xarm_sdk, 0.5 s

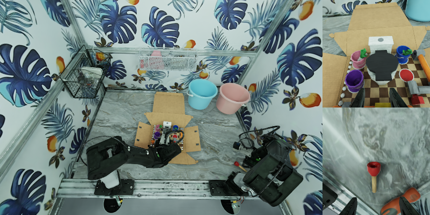R 126 -425 82, 5 6 -100, 77 -63 0, 59. L 255 43 101, 89 -8 -45, -11 -99 -5, 34. Camera -135 84 854, 64 -2 -76, 0 -100 3
right.set_servo_cartesian([126.5, -424.9, 81.8, 179.9, -4.6, 50.7])
right.set_gripper_position(536)
left.set_servo_cartesian([255.0, 42.7, 101.2, -174.1, -62.9, -11.6])
left.set_gripper_position(311)

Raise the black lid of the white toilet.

right.set_servo_cartesian([125.4, -424.0, 81.8, 180.2, -4.6, 50.7])
right.set_gripper_position(543)
left.set_servo_cartesian([272.3, 30.4, 105.7, -179.1, -67.4, -7.8])
left.set_gripper_position(306)
